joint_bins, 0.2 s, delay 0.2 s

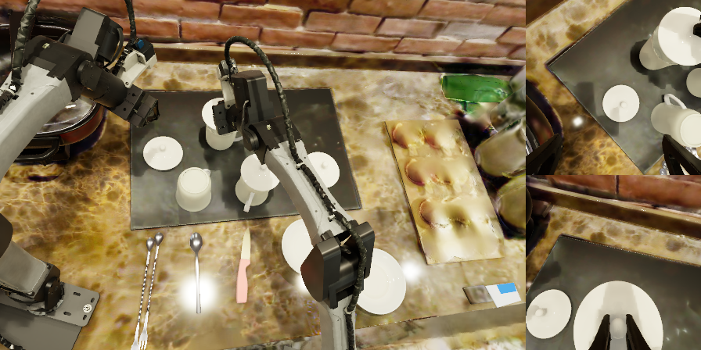R joints 40 133 124 -33 0 0, 483 95 171, 57 47 -67, 64 -77 0, 16. L joints -2 94 89 -59 13 11, 391 260 207, 42 -24 -87, -30 -95 11, 92. Camera 1 14 862, 45 -7 -89, 25 -95 20

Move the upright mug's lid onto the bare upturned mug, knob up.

133 116 112 134 127 127 0 128 128 128 128 128 128 255
